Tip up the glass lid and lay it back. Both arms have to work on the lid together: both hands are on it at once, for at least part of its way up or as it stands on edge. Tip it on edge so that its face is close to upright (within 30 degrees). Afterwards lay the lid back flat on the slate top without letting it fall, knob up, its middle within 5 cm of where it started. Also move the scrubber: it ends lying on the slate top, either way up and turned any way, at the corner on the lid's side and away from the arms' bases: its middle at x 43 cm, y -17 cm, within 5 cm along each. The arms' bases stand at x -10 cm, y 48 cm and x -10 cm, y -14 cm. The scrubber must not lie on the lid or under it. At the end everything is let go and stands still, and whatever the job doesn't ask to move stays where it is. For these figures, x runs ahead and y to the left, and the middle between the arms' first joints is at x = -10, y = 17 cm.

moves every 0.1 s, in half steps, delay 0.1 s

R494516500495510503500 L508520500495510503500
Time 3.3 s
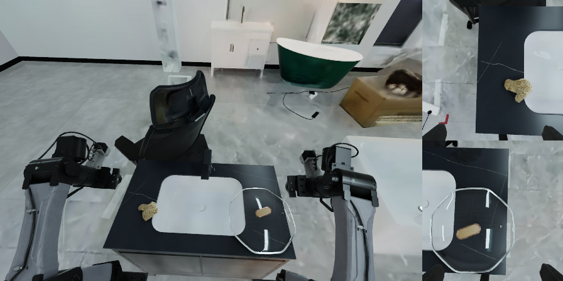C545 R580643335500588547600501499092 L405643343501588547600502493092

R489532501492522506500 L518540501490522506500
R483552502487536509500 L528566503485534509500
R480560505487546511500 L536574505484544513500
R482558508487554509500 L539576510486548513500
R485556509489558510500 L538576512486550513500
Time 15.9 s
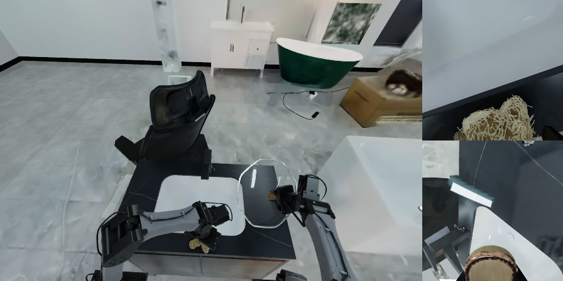C545 R568679346473574562519567428034 L493713312500600501588501453091

R489448545536490505490 L502512492
R493452544532492502490 L501486496
R497458538527494501490 L502460500
R500466531523496500490 L501434502
R504472526517498498490 L503408505
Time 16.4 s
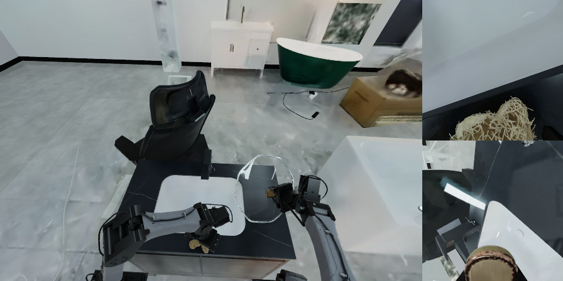C545 R566676349468567567519574435034 L493714311499600500588501453091

R505478520515500498490 L505392512502502492500
R506484516511500497490 L500384515503502488500
R505490512507500498490 L502386525506506475500
R502494507 L508386535511508464500
L513398547513508456500
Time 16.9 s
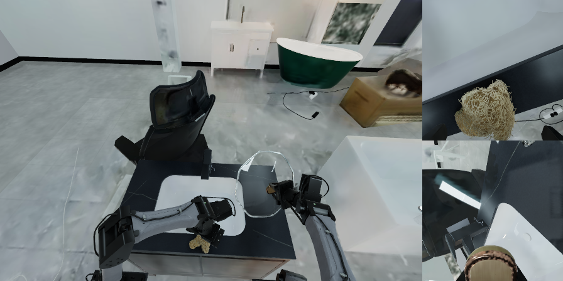C545 R566673352468562571520578441034 L496701313505600501588496452091

L522412553515510448500
L530432553516512446500
L534442552518512445500
L542442554519514441500
L548436555522514436500
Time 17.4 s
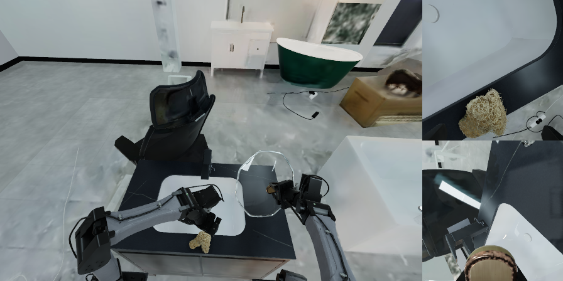C545 R566673352468562571520578441034 L497692320529596505583477449091

L551428560525514432500
L555422561526514430500
L557418562528514431500
L557414562528514429500
L555410561530514429500
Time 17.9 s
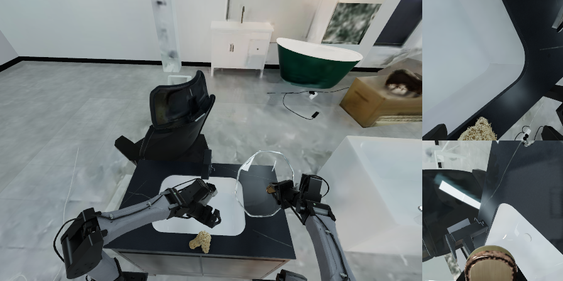C545 R566673352468562571520578441034 L502690328556583508572457445091

L555404561531514427500
L554398563533512426500
L553396561535512426500
L551398560535512426500
L547404559532512430500
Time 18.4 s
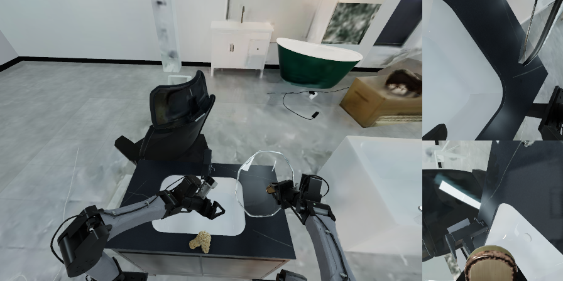C545 R566673352468562571520578441034 L508685336580559511552442438091

L537418549526508445500
L529426540523508450500
L524426535522506454500
L520430536521506458500
L514438534520504462500
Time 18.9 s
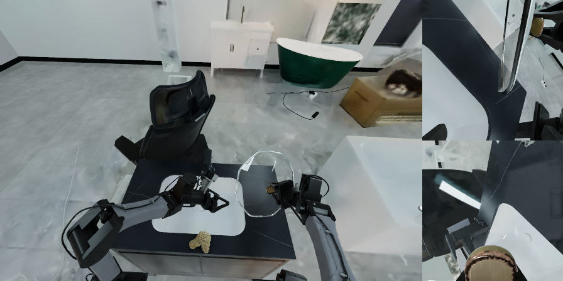C545 R566673352468562571520578441034 L514679342593536512534435432091

L509442529518504468500
L508444527518502469500
L506446526518502469500
L505446528518502469500
L502452525517502475500
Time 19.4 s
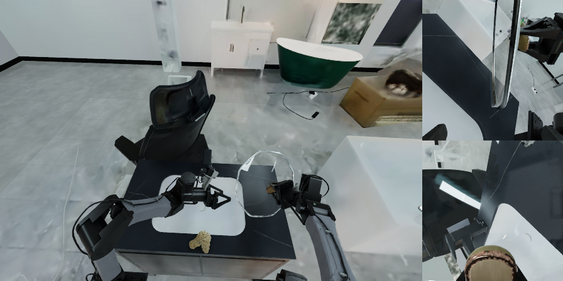C545 R566673352468562571520578441034 L517677345597524511524434429091

L499454520516500479500
L496454516515500483500
L496456516514500485500
L494462515514498487500
L494464515513498489500
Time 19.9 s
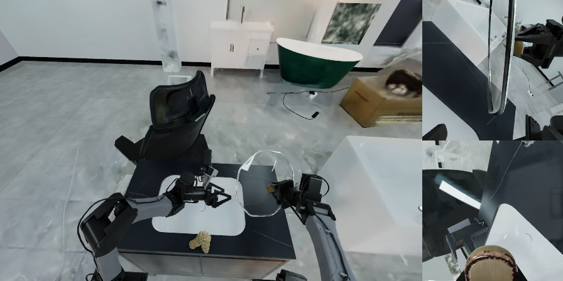C545 R566672352468562572520578441034 L517675346598518510520434428091

L495470513511498490500
L496476509508500494500
L499482504505500495500
L502488500
L502490500
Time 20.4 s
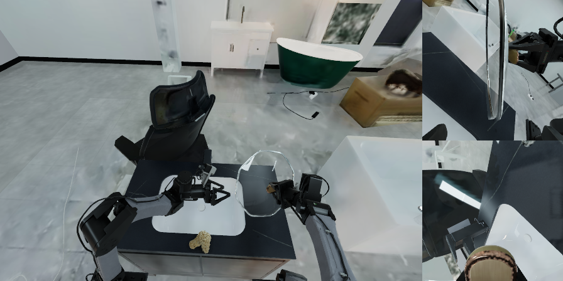C545 R566672352468562572520578441034 L516672348598514512518436425091

L502494500
L502494500
L502494500
L500496500
L500496500
L500496500
L502494500
L500496500
L500496500
L500496500
L520498503
L538500503
L558504508
L572522508
L572538508494498507500
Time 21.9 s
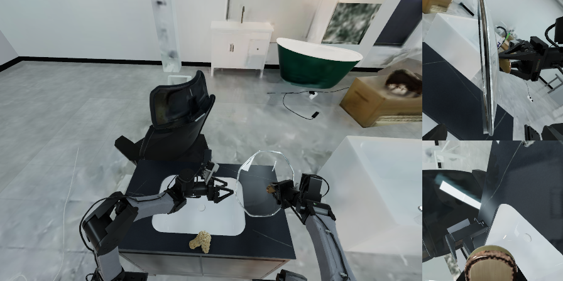C545 R566673352468562571520578441034 L521668348599510511514438423091

L567542511492496506500
L543538511492494506500
L524536510492494508500
L511536507492494508460
L511534507492494508460
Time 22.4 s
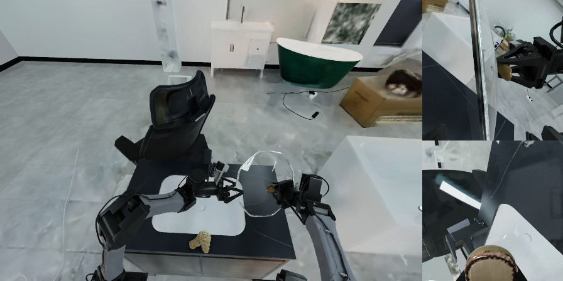C545 R566673352468562571520578441034 L530669349599509510513439422082

L509532506492494506460
L509532504492496506462
L508530502494496507471
L507522498497500505489
L506514493497502503494
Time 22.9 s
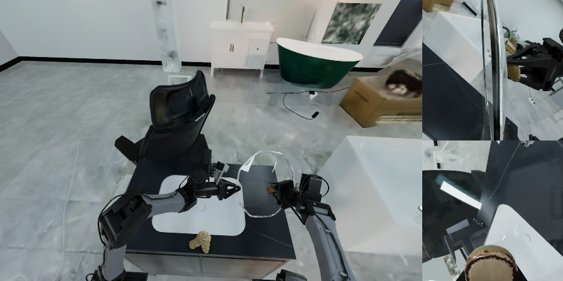C545 R567673352469563571520578440034 L530671350599511513517437424020

L505514495497502503494
L503512495497502503494
R502494490509500504490 L506506485506502508504
R505490479516500508490 L511500474514502510500
R506490467526498511490 L514494462523500514500
